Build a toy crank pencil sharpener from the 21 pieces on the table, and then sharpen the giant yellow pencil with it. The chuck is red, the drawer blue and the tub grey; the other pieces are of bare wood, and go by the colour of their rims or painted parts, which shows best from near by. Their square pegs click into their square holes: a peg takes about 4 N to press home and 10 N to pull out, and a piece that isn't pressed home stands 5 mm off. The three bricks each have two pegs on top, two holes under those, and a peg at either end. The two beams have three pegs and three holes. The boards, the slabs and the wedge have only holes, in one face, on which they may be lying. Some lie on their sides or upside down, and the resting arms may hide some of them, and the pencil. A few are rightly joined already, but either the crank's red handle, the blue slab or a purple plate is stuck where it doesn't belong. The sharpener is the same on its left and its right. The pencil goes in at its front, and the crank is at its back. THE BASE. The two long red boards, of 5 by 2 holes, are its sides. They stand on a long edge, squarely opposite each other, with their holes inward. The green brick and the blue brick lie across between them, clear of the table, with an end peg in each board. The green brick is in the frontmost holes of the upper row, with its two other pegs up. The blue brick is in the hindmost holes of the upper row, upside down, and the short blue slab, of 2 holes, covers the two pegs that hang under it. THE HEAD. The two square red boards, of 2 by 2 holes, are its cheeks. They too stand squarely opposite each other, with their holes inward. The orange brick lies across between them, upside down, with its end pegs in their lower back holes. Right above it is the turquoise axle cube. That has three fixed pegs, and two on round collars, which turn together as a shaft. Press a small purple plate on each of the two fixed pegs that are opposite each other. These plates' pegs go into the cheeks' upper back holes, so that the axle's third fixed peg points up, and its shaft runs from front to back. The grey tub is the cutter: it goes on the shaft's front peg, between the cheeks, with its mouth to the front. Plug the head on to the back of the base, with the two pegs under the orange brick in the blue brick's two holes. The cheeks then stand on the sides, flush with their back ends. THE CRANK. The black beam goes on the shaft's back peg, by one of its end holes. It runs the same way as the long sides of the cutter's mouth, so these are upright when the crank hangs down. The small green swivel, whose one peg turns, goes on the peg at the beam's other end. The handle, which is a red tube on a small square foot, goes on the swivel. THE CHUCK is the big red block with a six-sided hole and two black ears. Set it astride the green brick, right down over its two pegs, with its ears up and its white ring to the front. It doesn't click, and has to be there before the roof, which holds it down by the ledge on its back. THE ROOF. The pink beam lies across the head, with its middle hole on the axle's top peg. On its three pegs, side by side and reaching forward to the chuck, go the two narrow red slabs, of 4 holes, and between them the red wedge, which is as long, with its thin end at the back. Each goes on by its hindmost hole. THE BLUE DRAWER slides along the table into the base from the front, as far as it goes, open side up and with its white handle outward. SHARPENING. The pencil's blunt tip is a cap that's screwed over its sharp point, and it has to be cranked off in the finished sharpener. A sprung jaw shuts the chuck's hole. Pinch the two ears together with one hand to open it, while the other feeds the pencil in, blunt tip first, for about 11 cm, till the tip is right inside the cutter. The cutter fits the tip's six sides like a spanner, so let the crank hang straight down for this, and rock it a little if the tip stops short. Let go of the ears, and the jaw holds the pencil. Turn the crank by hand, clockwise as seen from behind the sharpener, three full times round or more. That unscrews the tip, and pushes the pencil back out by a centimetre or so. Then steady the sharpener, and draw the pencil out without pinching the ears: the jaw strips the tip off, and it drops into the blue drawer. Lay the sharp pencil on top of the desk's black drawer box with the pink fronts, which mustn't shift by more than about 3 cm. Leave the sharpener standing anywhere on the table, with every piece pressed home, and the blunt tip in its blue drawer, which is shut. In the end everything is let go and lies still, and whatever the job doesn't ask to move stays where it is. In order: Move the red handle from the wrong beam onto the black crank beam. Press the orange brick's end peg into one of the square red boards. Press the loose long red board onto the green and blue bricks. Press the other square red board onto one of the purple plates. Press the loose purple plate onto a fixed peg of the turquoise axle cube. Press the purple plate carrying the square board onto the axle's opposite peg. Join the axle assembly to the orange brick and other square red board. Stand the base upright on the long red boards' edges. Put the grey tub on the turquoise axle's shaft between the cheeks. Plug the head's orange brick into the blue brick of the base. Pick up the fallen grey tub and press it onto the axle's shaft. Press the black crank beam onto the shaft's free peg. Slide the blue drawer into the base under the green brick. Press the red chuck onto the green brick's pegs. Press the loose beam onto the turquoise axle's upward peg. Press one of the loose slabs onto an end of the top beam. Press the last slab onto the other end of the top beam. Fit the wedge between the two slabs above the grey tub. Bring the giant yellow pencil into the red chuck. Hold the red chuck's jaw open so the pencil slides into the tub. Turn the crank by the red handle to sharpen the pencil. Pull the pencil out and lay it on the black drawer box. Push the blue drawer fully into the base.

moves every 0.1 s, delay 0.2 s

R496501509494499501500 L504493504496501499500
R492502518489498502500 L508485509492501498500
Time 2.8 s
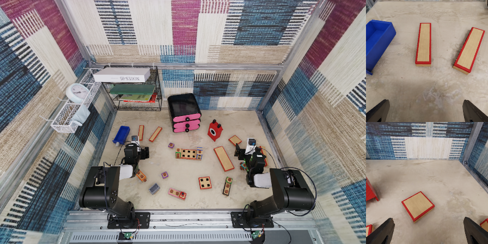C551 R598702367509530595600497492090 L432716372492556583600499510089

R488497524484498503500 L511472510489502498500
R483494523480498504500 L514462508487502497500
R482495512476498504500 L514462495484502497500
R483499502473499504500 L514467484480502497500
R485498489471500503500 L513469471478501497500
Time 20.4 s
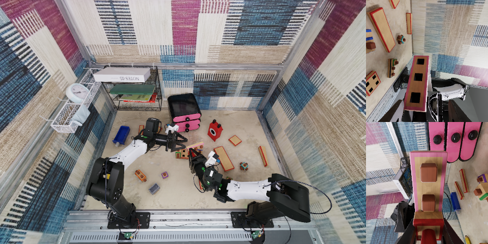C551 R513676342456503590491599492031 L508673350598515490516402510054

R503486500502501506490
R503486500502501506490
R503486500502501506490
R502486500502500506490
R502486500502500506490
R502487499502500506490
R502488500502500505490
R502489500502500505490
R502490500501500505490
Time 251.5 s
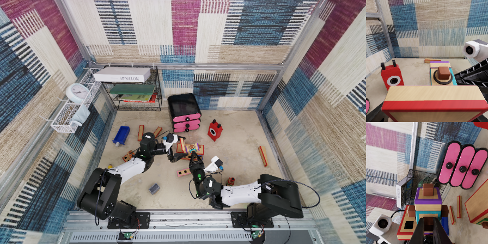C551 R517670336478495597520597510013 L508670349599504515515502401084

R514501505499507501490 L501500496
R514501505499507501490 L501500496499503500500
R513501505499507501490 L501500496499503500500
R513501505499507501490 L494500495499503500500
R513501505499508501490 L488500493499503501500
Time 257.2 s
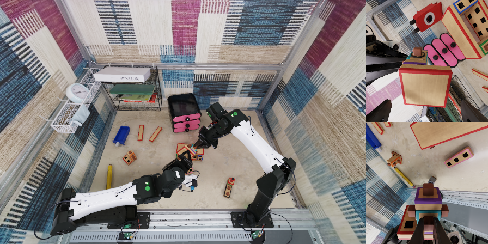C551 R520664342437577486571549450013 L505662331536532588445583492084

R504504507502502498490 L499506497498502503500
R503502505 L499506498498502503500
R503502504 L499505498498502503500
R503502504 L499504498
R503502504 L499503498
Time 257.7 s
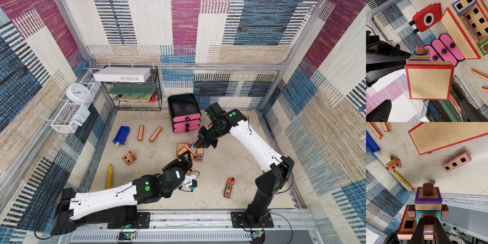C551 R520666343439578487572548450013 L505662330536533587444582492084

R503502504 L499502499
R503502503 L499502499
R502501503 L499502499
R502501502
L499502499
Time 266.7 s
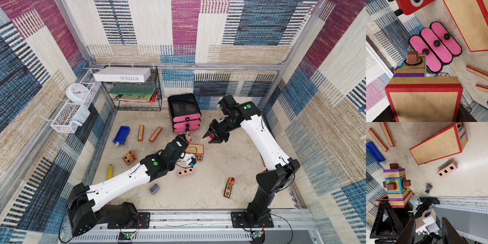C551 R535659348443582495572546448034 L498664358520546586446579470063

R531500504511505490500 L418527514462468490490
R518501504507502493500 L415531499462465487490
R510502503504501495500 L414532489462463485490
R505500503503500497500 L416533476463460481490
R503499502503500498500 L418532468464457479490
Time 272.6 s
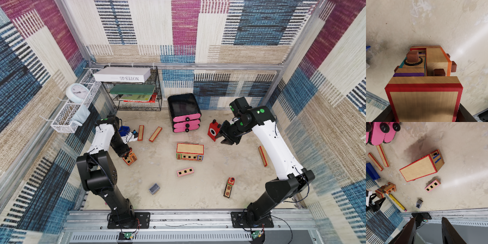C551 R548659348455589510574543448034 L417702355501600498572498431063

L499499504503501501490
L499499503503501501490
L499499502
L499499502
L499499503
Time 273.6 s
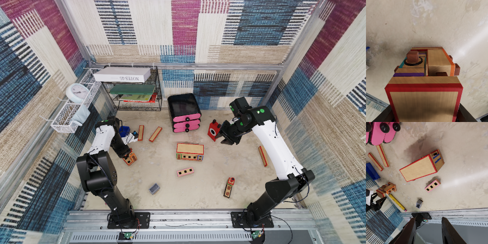C551 R548659348455589510574543448034 L417703355501600500572499431063

L504500501503501503490
L504500501502501503490
L502499502502500503490
L500500502
hold
hold
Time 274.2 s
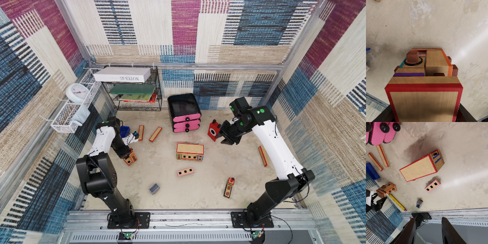C551 R548659348455589510574543448034 L418703355500600502572501430063

L499500501
L499500501
hold
hold
hold
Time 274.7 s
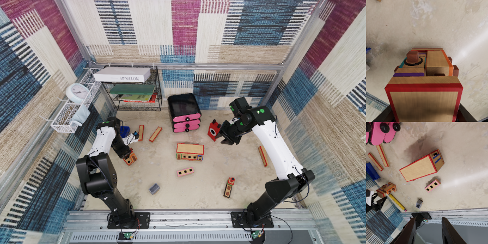C551 R548659348455589510574543448034 L418704355500600502572502431063

hold
L500500501
L501501501
L501504501
L500506500
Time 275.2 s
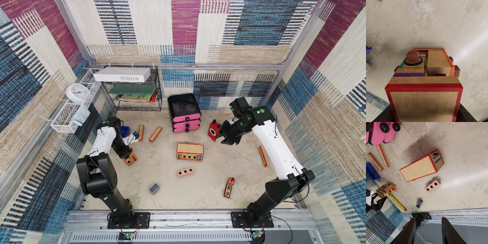C551 R548659348455589510574543448034 L418703355498600502572503431063

L500507500
L499507501
L499505501
L499503500
L499504500
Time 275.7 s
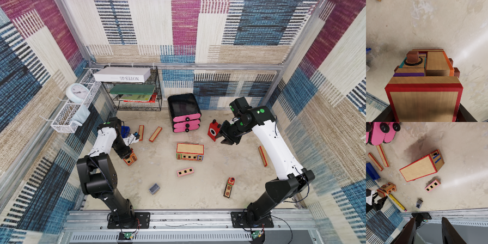C551 R548659348455589510574543448034 L418704355498600503572504431063

L499504500
L499504500
L499504500
L499504500
L499503500
L499503500
L500503500
L500503501
L500503501
L499503500
L499503500
L499503500
L500503500
L500503499
L500503498
L500503498
L501503497
L501503496
L501503496
L501504495
L501504494
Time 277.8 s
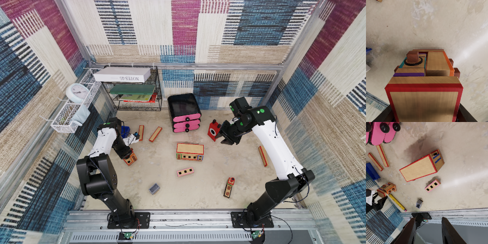C551 R548659348455589510574543448034 L418704355498600504572504431063

L502504493
L501505494
L501506494497500499490
L501506494496500499490
L501507494496500499490
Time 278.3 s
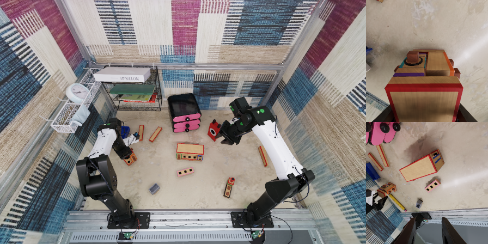C551 R548659348455589510574543448034 L418704355497600505572506431063

L501506495496501499490
L500505496496501499490
L501505497496501499490
L501505497496501499490
L501505497497501499490
L500505497497501499490
L501505496496501499490
L501505497496501499490
L501505497497501499490
L501505497497501499490
L501505497496501499490
L501505497496501499490
L501505497496501499490
L500505496496501499490
L501505497496501499490
L500503498496501498490
L500501499495502498490
L500502498495502498490
L501502498496502498490
L502502496496501498490
L502503496497501498490
L502503496497501498490
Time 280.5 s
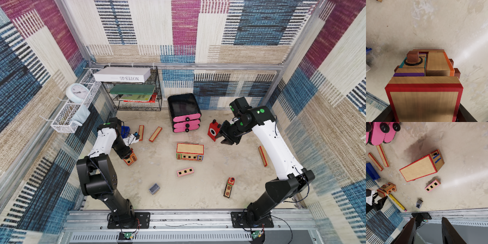C551 R548659348455589510574543448034 L418704355498600504572505431063

L502503495497501498490
L503503493497501498490
L503503493497501498490
L503505493497501498490
L502505493497501498490
L502506493496501498490
L502507493496501498490
L502506494496501498490
L501505495496501498490
L501505495496501498490
L502505495496501498490
L502505495496501498490
L502505495496501498490
L501505495496501498490
L501505495496501498490
L501505496496501498490
L501505497496501498490
L501505497496501498490
L501505497496501498490
L501505497496501498490
L501505497496501498490
L501505497497501498490
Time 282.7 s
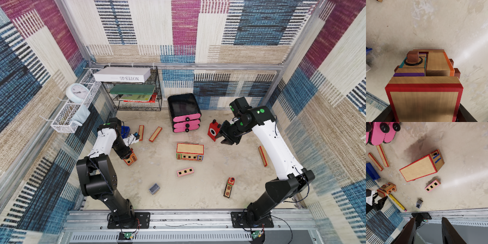C551 R548659348455589510574543448034 L418704355498600504572505431063

L501505496497501499490
L502505496
L502505496
L501503497497500498490
L500501498497500498490
L501502497497500498490
L502502495497500498490
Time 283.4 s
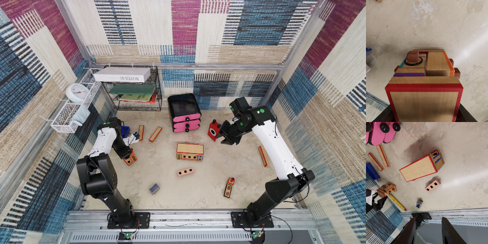C551 R548659348455589510574543448034 L418704355498600503571504430063

L502502494
L502503493
L503503492
L503503491
L503503490
L504504489
L503504489
L503505489
L503506490
L502507490497500499490
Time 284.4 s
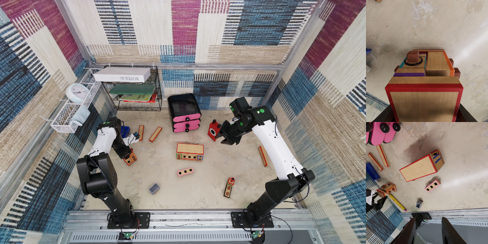C551 R548659348455589510574543448034 L418704355498600503571503430063

L502506492497500499490
L502505494497500499490
L502505494497500499490
L502505494497500499490
L502505494497500499490
L502505494497500499490
L502505494497500499490
L502505494497500499490
L501505494497500499490
L501505494497500499490
L502505494497500499490
L502505494497500499490
L502505494497500499490
L501505494497500499490
L501505494497500499490
L501501496
L500497497499500499490
L500493499
L499489500500500500490
L499489500499499499490
L498489501499499499490
L498490504
L498494504
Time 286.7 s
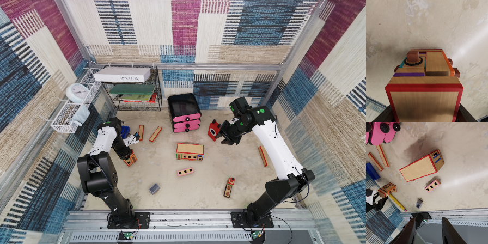C551 R548659348455589510574543448034 L418705354500600499571500430063

L498494503
L499494504
L499494504
L499494504
L499494504
L499494504
L499494504
L499494504
L499494504
L499494503
L499494503
L499494503
L499494504
L499502499500500500490
L499509495498500500490
L499516490495500500490
L500523486493500500490
L500529482490500500490
L500535478487500500490
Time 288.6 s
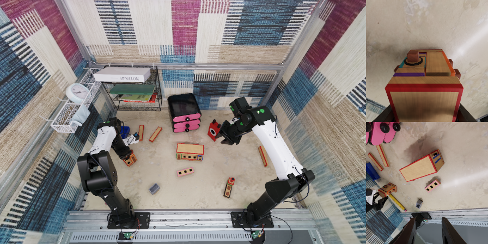C551 R548659348455589510574543448034 L418706354501600498572498430063

L500533479487500500490
L500530479487500500490
L500530479486500499490
L500530479486500499490
L500522485490500500490
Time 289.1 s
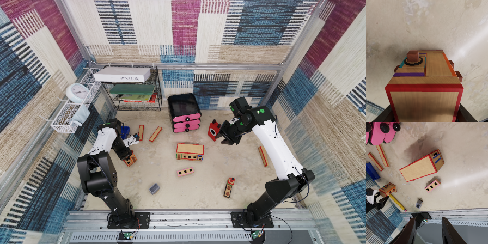C551 R548659348455589510574543448034 L418707354500600499572499430063

L500514491494500500490
L499506496497500500490
L499498502501500500490
L499499501
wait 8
R494499513507493496500
R488498526515486493500 L499501500
R475498546529474486500
R464502560538465480500
R456507565545460474500
R454509567549459471500
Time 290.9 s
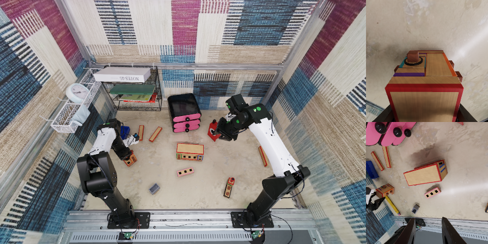C551 R544657355460590517584543467034 L418707354501600500572499430063

R451508561552460468500
R449507558554462467500
R446505549555465464500
R443501544556468463500
R445495531556474463500
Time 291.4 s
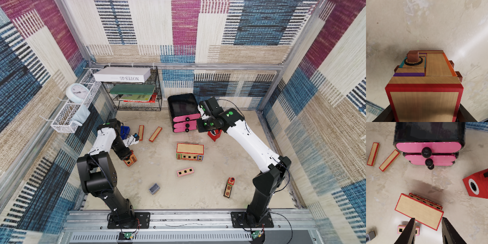C551 R525662373475584549594508533034 L418707354501600500572499430063

R447490521556478463500
R455487508553485464500
R462482498551490467500
R472483488547496470500
R479487479543500472500
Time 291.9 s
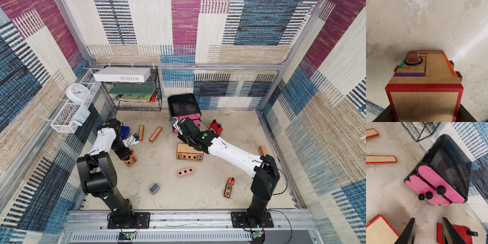C551 R504668375484555582561440552034 L418707354501600500572499430063

R489494472537505475500
R495501468532508477500
R504515466526511481500
R510527465522513483500
R517540467517513487500
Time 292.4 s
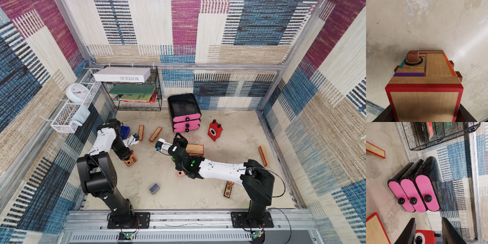C551 R494672362492520598524405521034 L418707354501600500572499430063

R521548469513513490500
R527548472509512494500
R531546474508511497500
R530533482506509501500
R527525489505507503500
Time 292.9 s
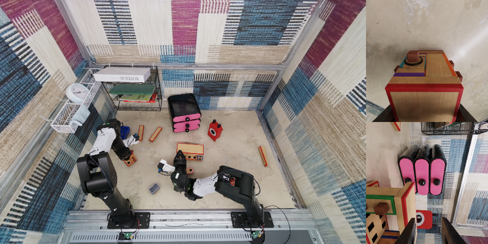C551 R499695348505505600498400505035 L418707354501600500572499430063

R519510500504505505500
R511502508503503506500
R506500508502502505500
R504501506501501504500
R502503503
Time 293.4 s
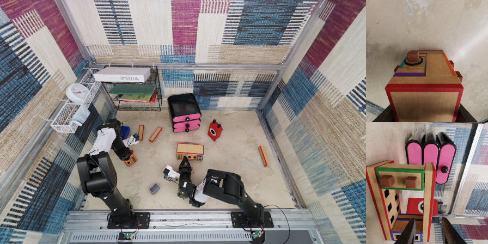C551 R506703345511500599496400501035 L418707354501600500572499430063

R500504501
R500504501
R500504501
R500504501
R500504501
R500504501
R501504501
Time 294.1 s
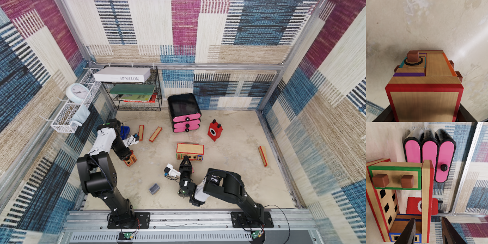C551 R507702346512500599498400500035 L418707354501600500572499430063

hold
hold
hold
hold
hold
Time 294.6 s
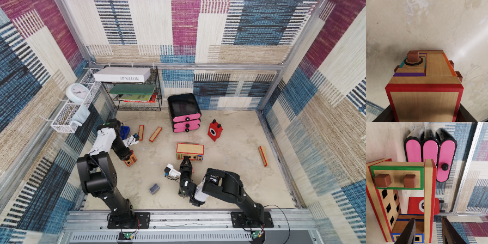C551 R508703346513500599499400500035 L418707354501600500572499430063

R502499508
R505498515500500501500
R505498521
R502498523
R498498520
R495497519
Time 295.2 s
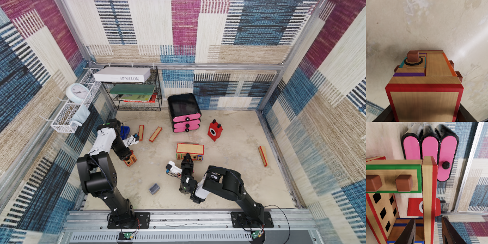C551 R510703351514500599501400500035 L418707354501600500572499430063

R494498515
R494499511
R495500506
R495501503
R496501501
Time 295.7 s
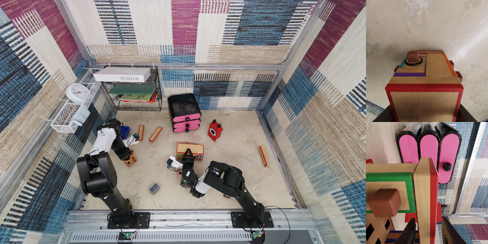C551 R511702357514500599502400499035 L418707354501600500572499430063

R496501501
R497500501
R497500501
R497500501
R497500501
R497500501
R498500501
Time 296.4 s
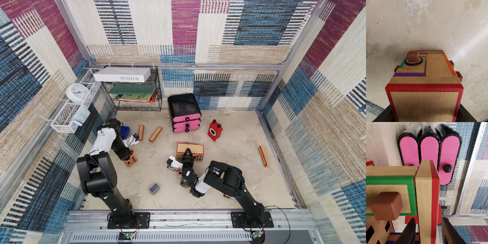C551 R510703358513500599501400500035 L418707354501600500572499430063

hold
hold
hold
hold
R499500500500500500465
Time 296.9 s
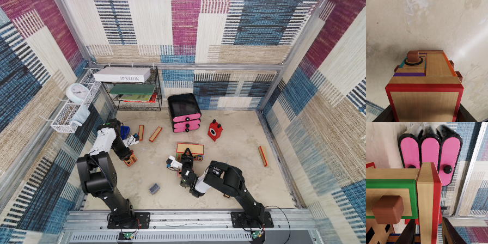C551 R510703358513500599500400500035 L418707354501600500572499430063

R500499500500500500465
R500500500500500500486
R500500500500500500486
R500500500500500500486
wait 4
R498490500
R497480501
R496461501
R496442501
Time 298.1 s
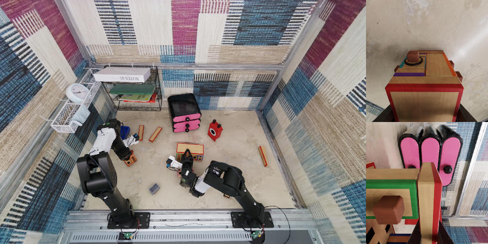C551 R509703358513500599500400500015 L418707354501600500572499430063

R491421495501498502490
R486407489501496504490
R477411475499493503490
R467421461497490500490
R464440463495488495490
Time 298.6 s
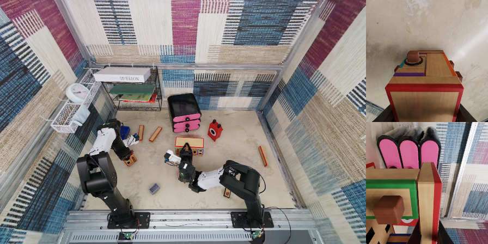C551 R507683358511502599498400502015 L418707354501600500572499430063

R468453473493489490490
R479468499490492486490
R485475517489494484490
R494484535485496484490
R501496546483497483490
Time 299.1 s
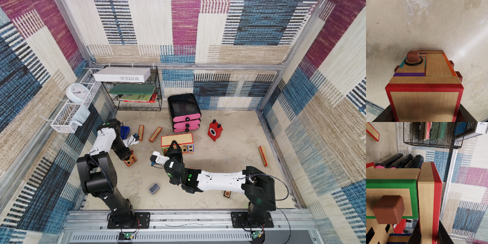C551 R491663349496510599490401509015 L418707354501600500572499430063

R510515552478498481490
R518528553474498480490
R529534547469499482490
R537534541467500486490
R545537528463502490490
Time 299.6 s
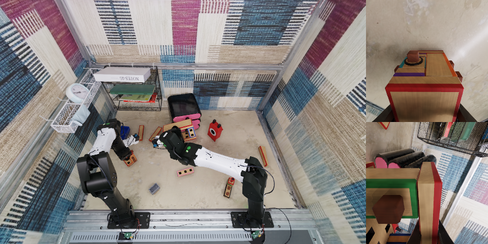C551 R493663372499535594472410533015 L418707354501600500572499430063

R549541517460503493490
R547549499457505497490
R544555485455507500490
R532560467454509503490
R522561457453512506490
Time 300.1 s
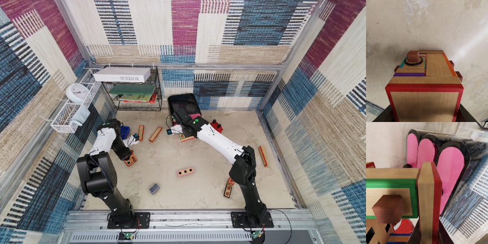C551 R511679387509573568472436572015 L418707354501600500572499430063

R512554450457513507490
R507546449461514508490
R505532456468513506490
R504522464474512505490
R505517473481509503490
